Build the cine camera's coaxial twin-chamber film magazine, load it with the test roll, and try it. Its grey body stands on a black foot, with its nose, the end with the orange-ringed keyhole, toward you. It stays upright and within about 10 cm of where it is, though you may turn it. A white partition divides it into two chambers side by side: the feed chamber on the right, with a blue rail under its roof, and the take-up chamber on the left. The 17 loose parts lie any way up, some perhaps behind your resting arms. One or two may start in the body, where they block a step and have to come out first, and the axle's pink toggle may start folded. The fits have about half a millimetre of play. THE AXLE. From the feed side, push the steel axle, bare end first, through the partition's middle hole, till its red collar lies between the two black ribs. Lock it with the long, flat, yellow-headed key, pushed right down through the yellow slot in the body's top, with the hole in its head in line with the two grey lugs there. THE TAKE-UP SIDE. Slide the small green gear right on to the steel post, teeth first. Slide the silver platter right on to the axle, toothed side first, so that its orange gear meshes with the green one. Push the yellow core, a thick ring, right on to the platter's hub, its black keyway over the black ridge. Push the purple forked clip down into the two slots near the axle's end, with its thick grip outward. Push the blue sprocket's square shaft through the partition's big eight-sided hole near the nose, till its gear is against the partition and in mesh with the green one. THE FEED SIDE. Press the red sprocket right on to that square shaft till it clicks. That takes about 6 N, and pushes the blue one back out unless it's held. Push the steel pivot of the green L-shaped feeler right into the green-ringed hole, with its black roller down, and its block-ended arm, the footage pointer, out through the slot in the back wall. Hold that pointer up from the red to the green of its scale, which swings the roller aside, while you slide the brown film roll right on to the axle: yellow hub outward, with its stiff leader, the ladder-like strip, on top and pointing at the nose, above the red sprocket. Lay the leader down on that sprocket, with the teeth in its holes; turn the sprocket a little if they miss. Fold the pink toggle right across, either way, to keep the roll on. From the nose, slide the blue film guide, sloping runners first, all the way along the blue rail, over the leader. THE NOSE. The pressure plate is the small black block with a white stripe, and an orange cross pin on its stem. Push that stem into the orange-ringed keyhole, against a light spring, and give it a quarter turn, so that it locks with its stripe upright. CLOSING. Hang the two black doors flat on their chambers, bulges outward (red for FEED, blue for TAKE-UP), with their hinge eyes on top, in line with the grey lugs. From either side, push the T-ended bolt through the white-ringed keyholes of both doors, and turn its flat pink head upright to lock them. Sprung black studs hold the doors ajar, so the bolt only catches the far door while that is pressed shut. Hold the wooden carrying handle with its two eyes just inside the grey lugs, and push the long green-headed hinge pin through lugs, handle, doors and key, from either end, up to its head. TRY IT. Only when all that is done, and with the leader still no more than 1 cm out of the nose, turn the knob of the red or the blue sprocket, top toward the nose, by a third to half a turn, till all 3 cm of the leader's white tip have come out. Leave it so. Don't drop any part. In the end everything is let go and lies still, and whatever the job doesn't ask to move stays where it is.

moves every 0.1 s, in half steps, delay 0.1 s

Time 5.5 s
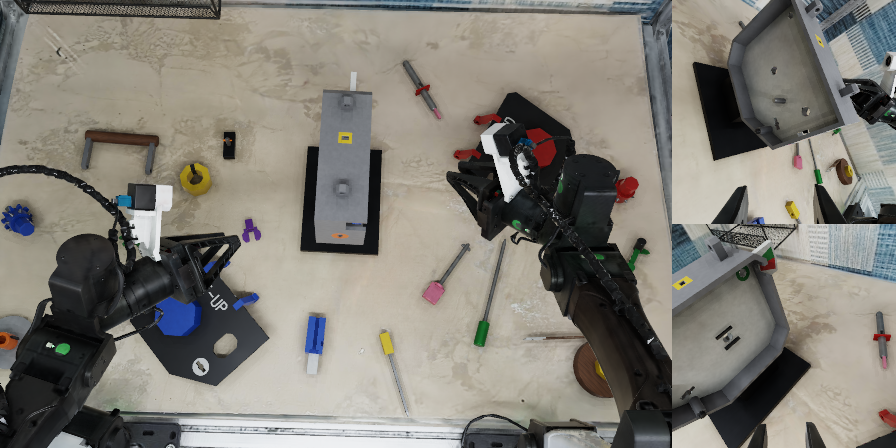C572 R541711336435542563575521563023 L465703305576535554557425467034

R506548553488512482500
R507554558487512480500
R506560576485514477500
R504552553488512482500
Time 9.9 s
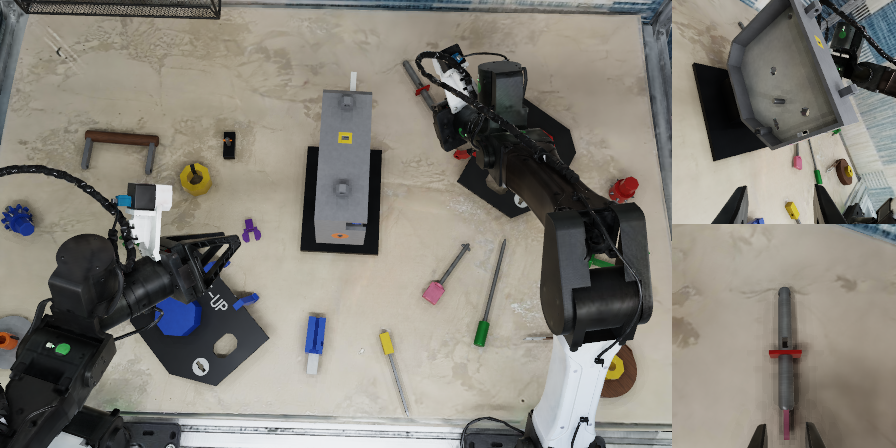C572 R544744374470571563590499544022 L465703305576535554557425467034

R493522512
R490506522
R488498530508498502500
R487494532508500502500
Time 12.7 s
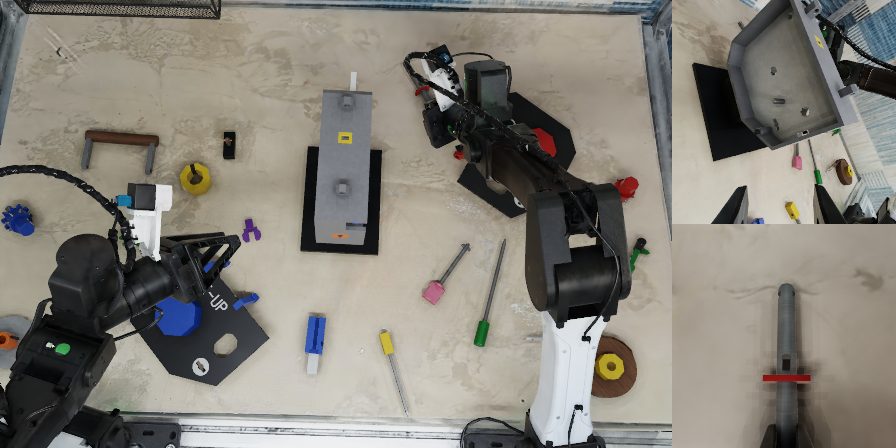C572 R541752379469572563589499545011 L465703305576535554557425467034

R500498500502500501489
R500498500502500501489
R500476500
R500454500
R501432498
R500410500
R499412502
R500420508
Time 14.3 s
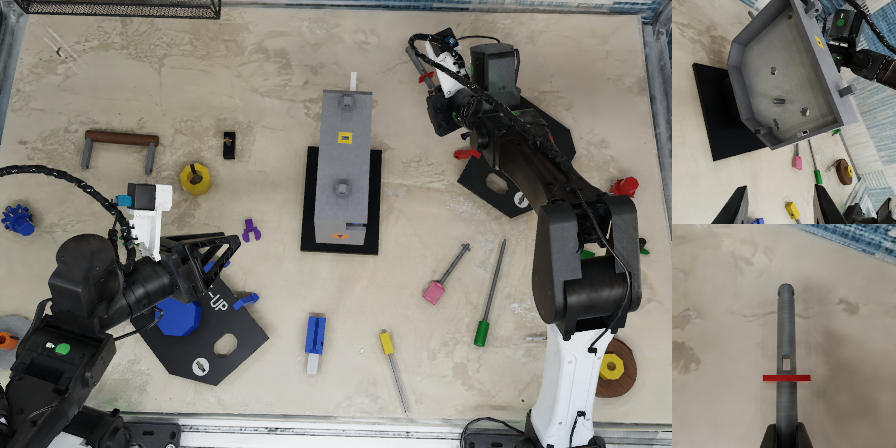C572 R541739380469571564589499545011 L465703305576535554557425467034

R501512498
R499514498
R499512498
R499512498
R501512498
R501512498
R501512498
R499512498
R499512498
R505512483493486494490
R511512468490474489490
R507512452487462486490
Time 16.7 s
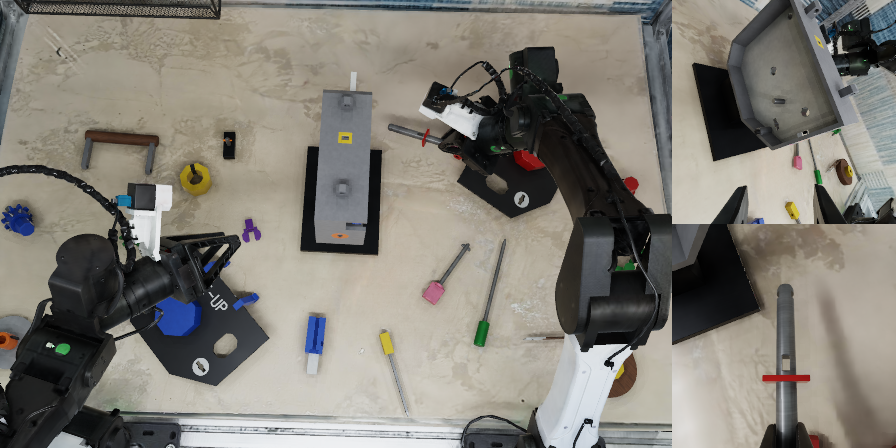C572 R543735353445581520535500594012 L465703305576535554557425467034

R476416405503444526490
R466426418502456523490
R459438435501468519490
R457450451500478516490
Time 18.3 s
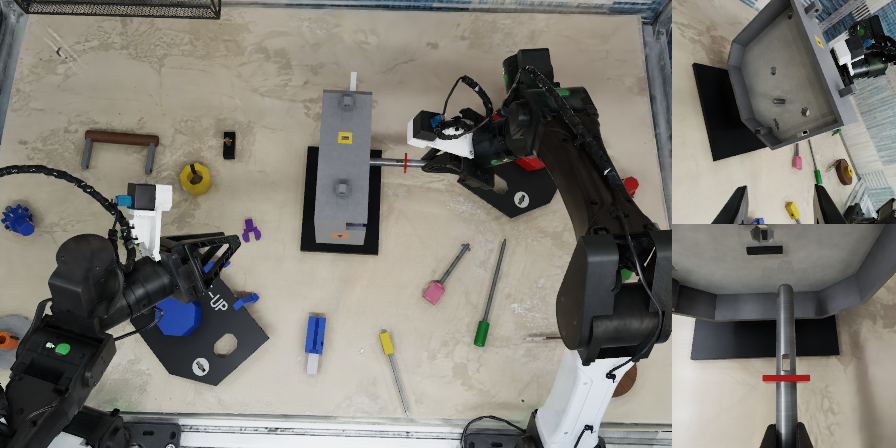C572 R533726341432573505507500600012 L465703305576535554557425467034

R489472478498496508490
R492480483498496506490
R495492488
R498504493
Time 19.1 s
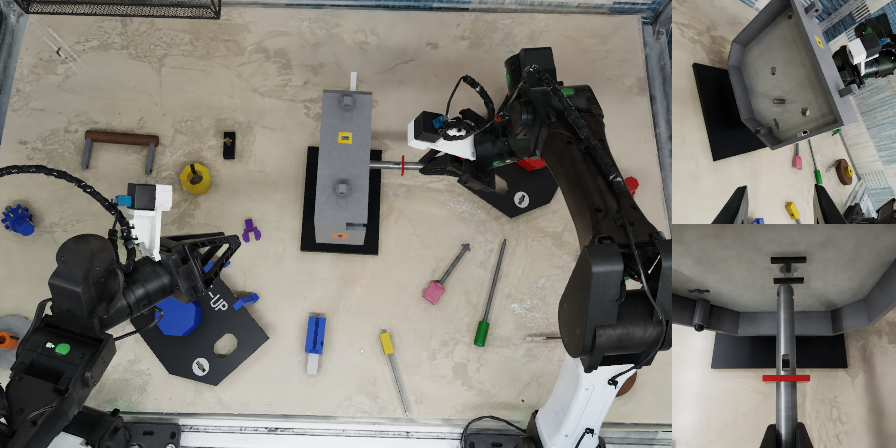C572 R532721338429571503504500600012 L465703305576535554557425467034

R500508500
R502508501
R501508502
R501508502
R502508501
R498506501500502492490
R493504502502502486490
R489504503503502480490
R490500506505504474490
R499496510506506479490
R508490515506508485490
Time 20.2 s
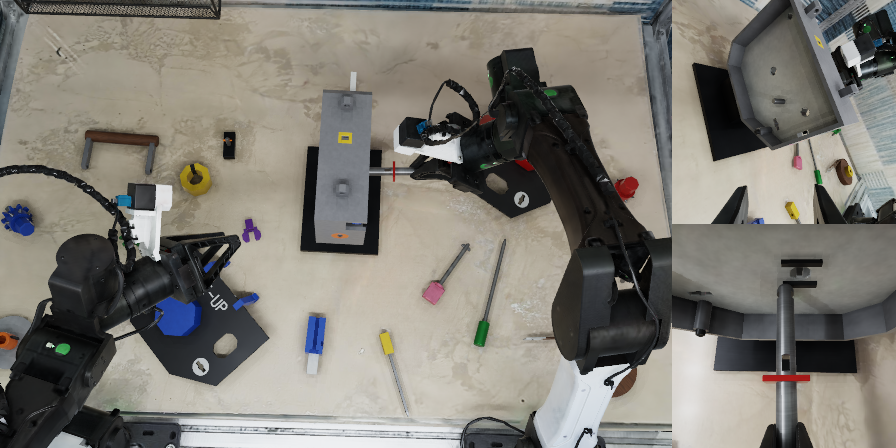C572 R529723337435576501503501600012 L465703305576535554557425467034

R507486514506506491490
R507484514508504494490
R507484514508504494490
R507484512508504494490
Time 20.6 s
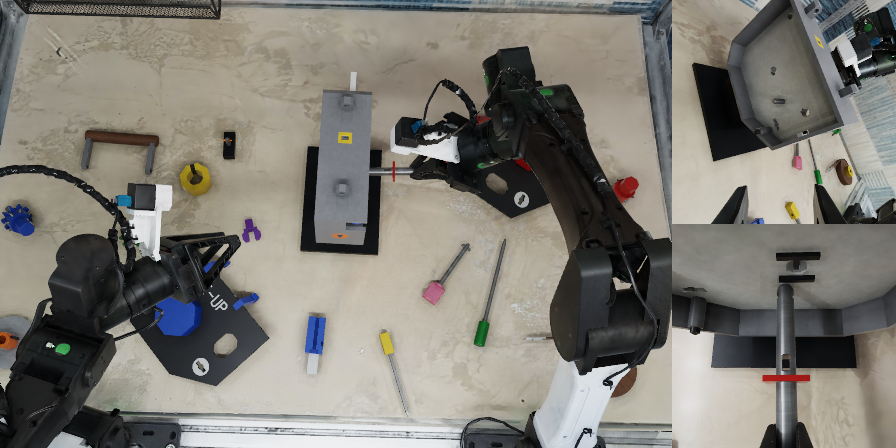C572 R529723338436577502504501600012 L465703305576535554557425467034

R506486510507504496490
R505488505505502497490
R501488502
R499492502
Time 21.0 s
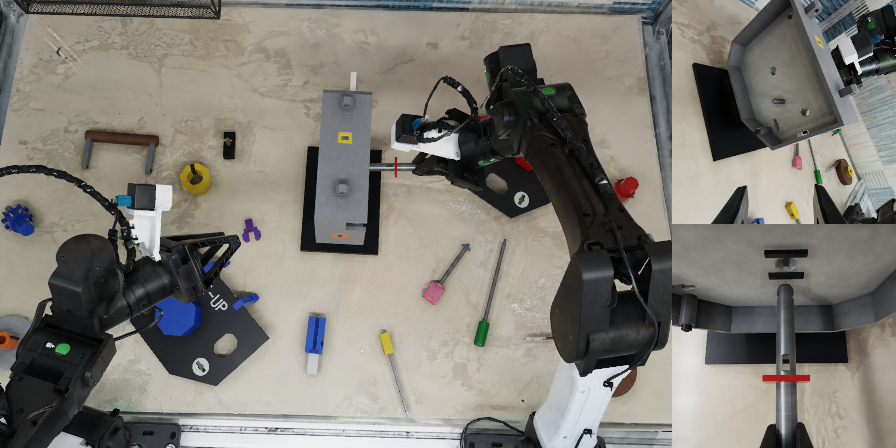C572 R530722339438578505505498600012 L465703305576535554557425467034

R500496500
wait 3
R502496501
R504492501499502504490
R504492501
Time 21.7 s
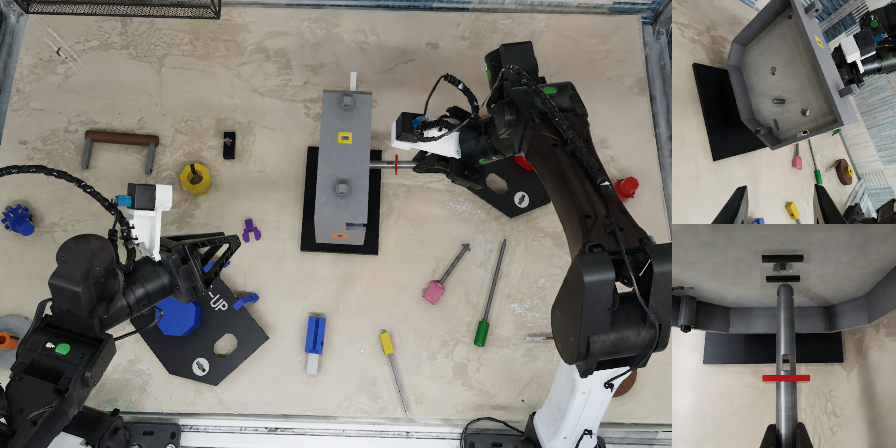C572 R530721340438578506506497600012 L465703305576535554557425467034

R503496497
R503498497
R503498497
R503498497
hold
R501498496
R499500496
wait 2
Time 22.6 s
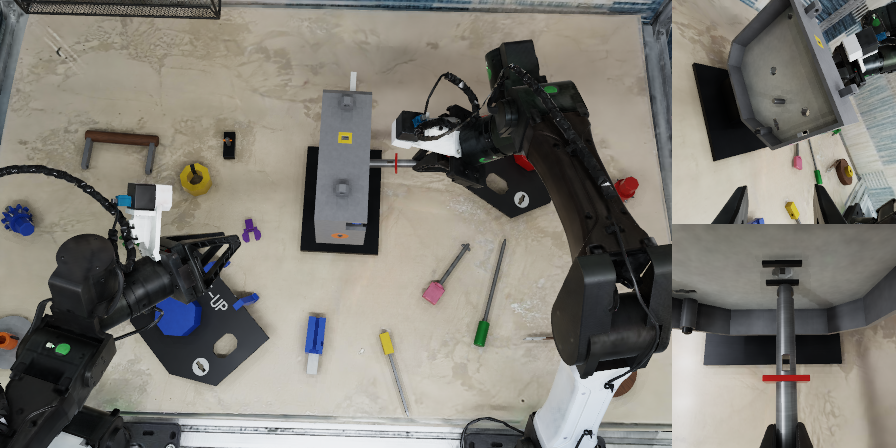C572 R529720339438578506506497600012 L465703305576535554557425467034

hold
hold
hold
hold
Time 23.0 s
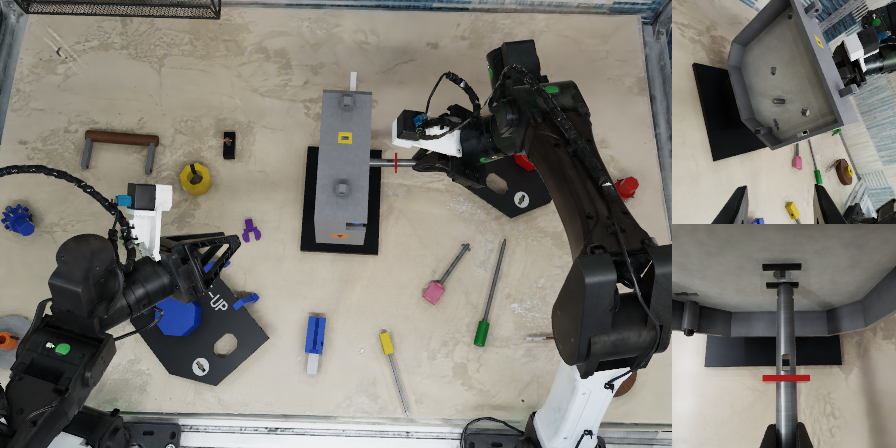C572 R529720339437577506506497600012 L465703305576535554557425467034

hold
R495504495
R489504493498498499490
R491502495
R492502498
R494500498
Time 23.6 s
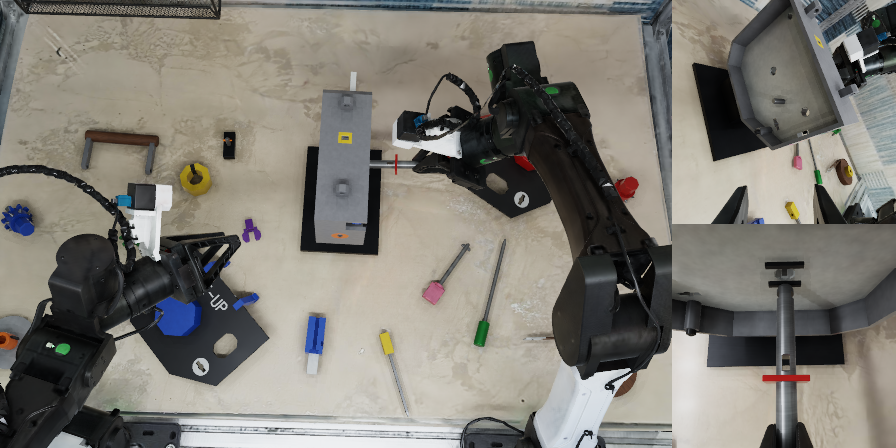C572 R530720339437577505506498600012 L465703305576535554557425467034

R494500498
R490502499
R485502500
R481502501
R477502502
R481502503
R484502504
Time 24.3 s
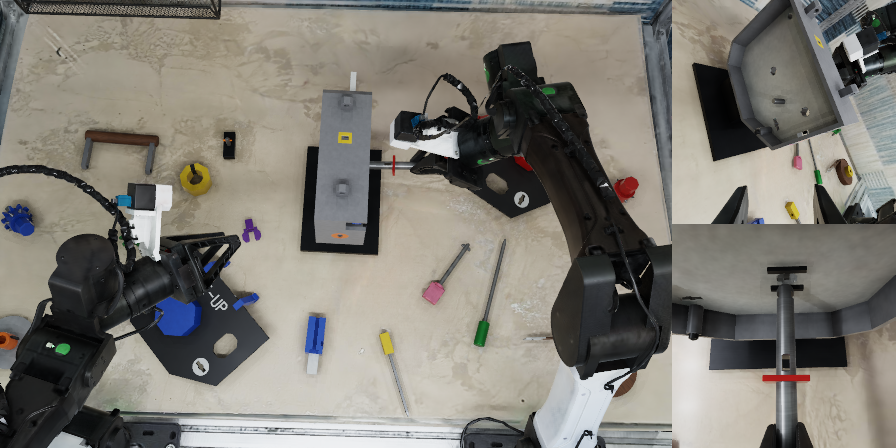C572 R529720338437577505507500600012 L465703305576535554557425467034

R484502504
R484502504
R484502504
R484502504
R484502504
R484502504
R485502502
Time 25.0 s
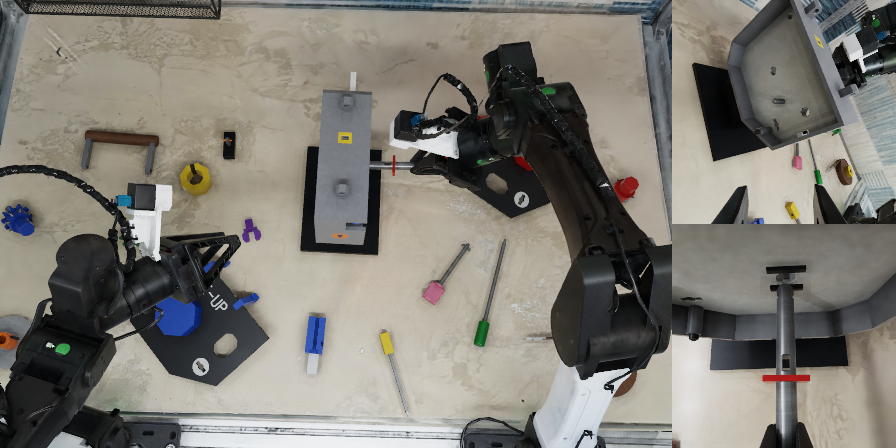C572 R529720338437578505507500600012 L465703305576535554557425467034

R487500503
R487500503
R489500501
R491500502
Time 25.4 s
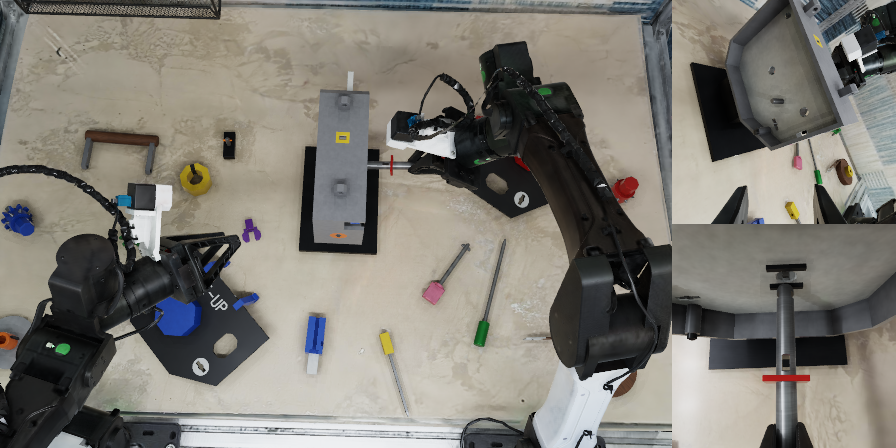C572 R528720339438578505507499600012 L465703305576535554557425467034

R496500501
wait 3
R504500501
R510500501
R516500502
R516500502
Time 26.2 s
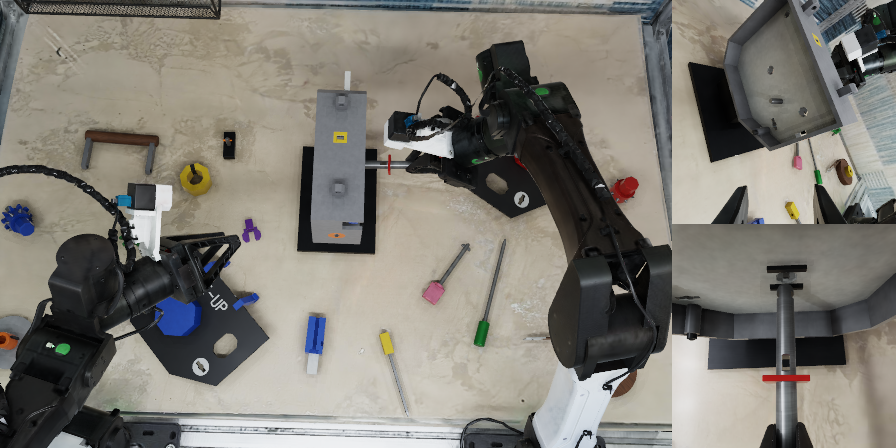C572 R527720339438578505506498600012 L465703305576535554557425467034

R520500501
R527502501
R529504501
R529504501
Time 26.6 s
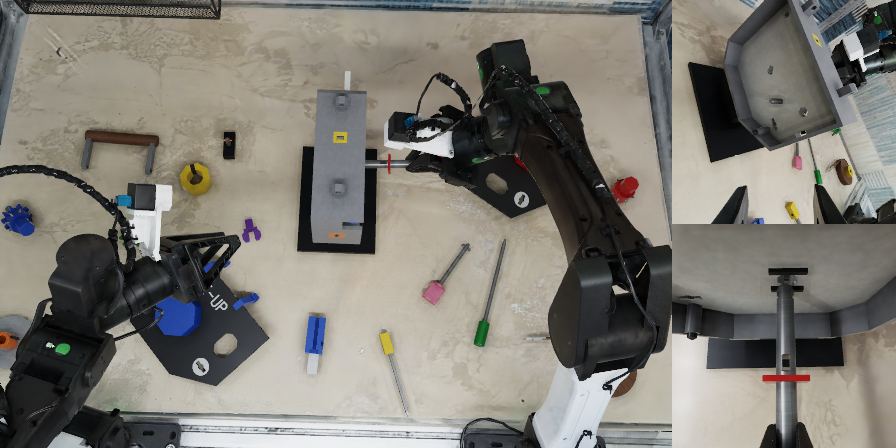C572 R527720339437578505504496600012 L465703305576535554557425467034

R527506501496504501490
R531508502496506499490
R531510502494506498490
R531510502494506498490
R527510499494506498490
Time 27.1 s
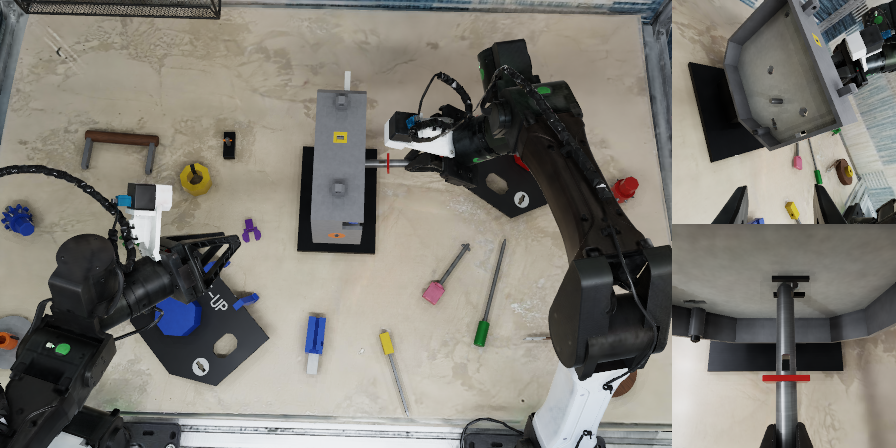C572 R527719339435576505504497600012 L465703305576535554557425467034

R523510500497506497490
R515512498
R505512495
R503510495
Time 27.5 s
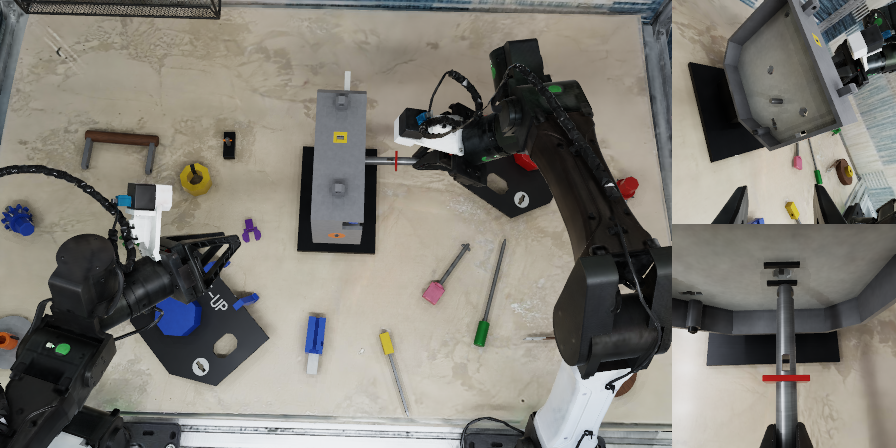C572 R529719339435576506506498600012 L465703305576535554557425467034

R503508497
R502504499
R502504501
hold
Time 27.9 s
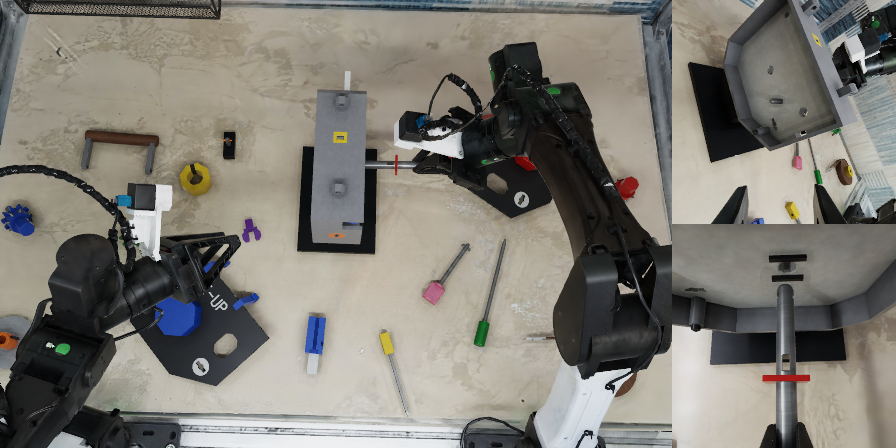C572 R530720338436576505506499600012 L465703305576535554557425467034

hold
hold
hold
hold
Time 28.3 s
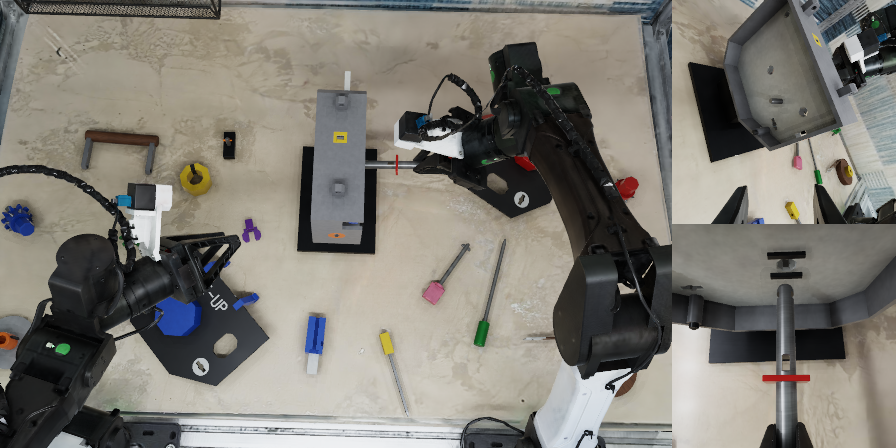C572 R530720339436577505506498600012 L465703305576535554557425467034

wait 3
R494498498500498500490
R488500499
R484500500501496498490
R481500501
R483500502
R489500503
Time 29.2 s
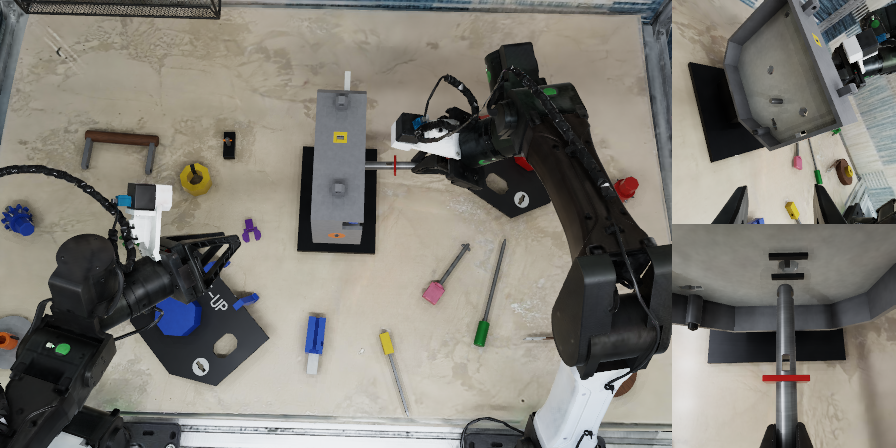C572 R528721338437578505504498600012 L465703305576535554557425467034

R494498507
R494498507
R494498507
R494498507
R494498507
R495500503
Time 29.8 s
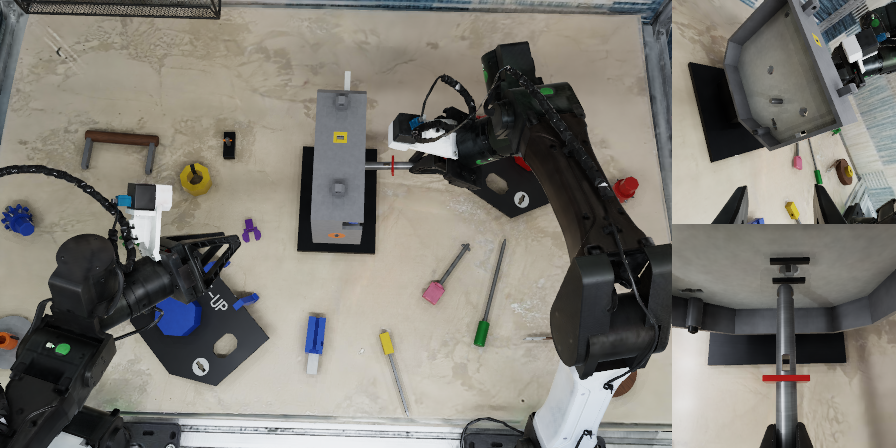C572 R528720339437578505505497600012 L465703305576535554557425467034

hold
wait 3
R503498503
R507498506499502502490
R505498505
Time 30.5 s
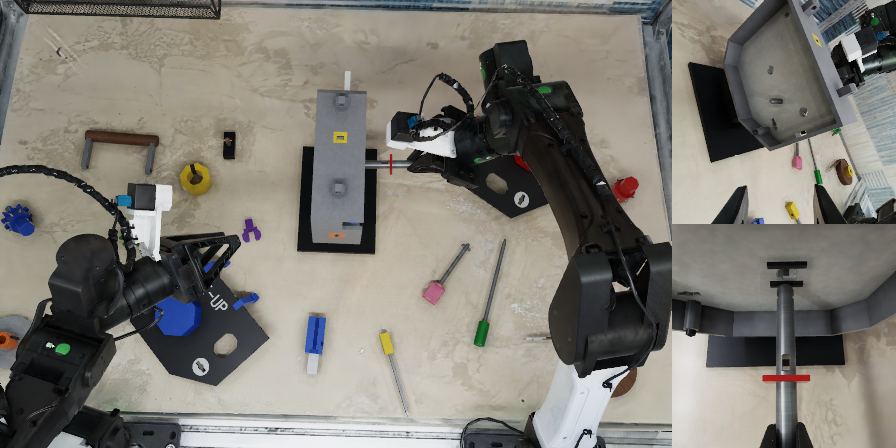C572 R528720340437578505504497600012 L465703305576535554557425467034

R506498502
R504498501
R506496502
R506498502
R506498500
R502498499
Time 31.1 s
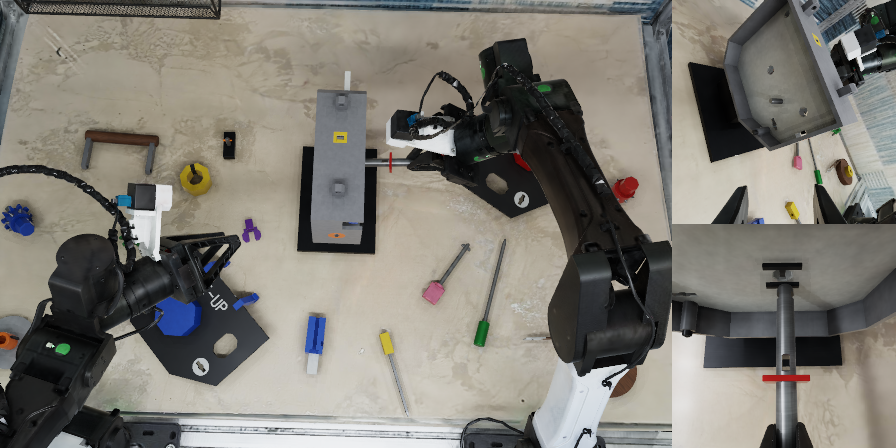C572 R528720340437578505505497600012 L465703305576535554557425467034

hold
hold
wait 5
R495498497499498502490
R491498495
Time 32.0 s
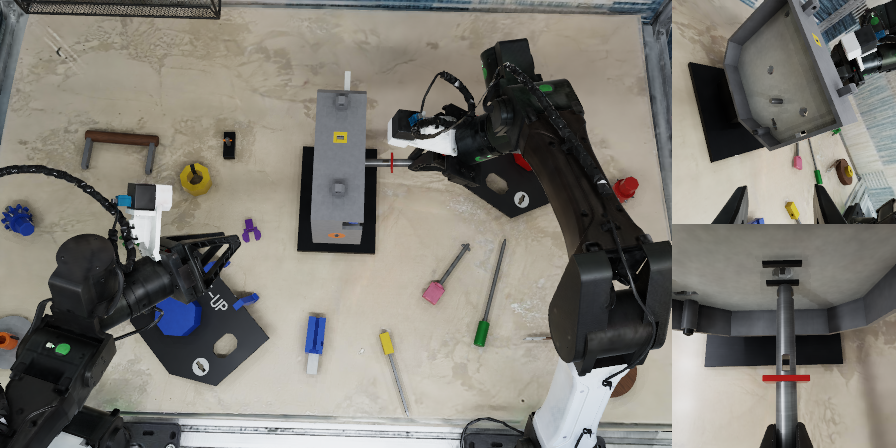C572 R528720340437577505505498600012 L465703305576535554557425467034

R491498495
R493500496
R495500497
R497500497
R492500498500498500490
R486500498
R482500499
R478500498
R481500501
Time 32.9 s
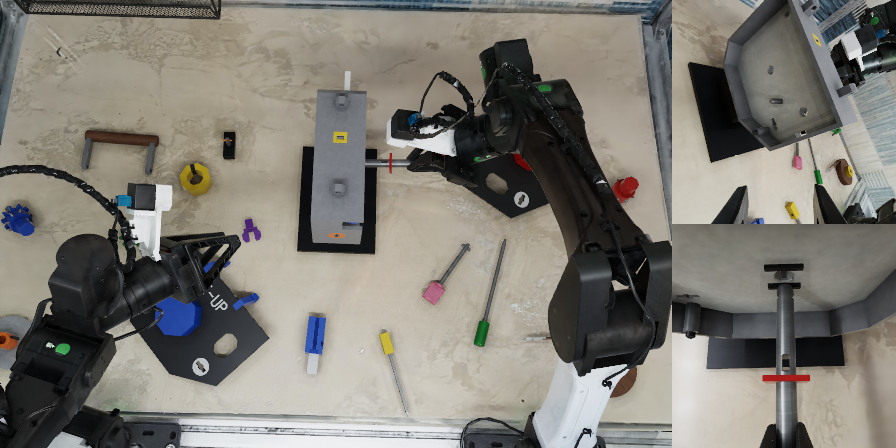C572 R527720339437577504505499600012 L465703305576535554557425467034

R485500502
R485500502
R485500502
R485500502
R485500502
R485500502
R485500502
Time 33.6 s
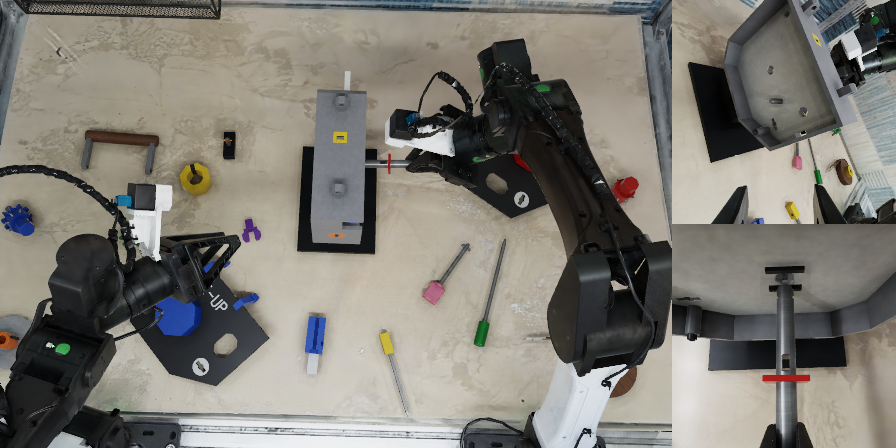C572 R527720339437577504506499600012 L465703305576535554557425467034

R487502501
R487502501
R490502499
R492502500
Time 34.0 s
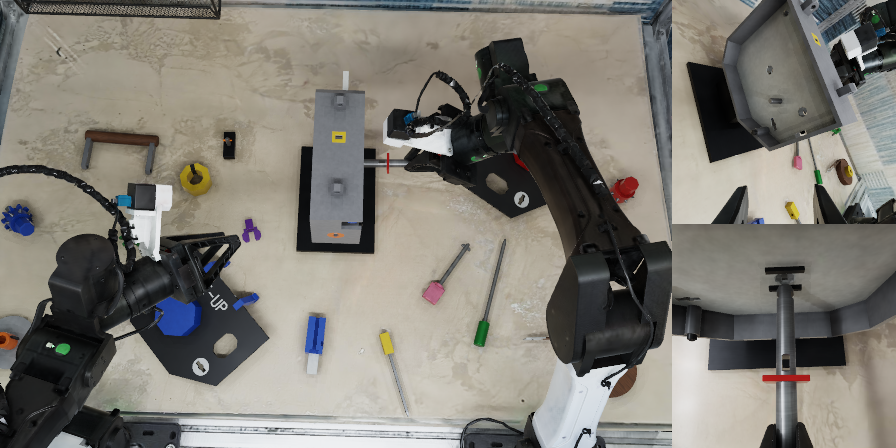C572 R526720339437578504505499600012 L465703305576535554557425467034

R494502498
R496502499
R497502497
R497502497
R496502499
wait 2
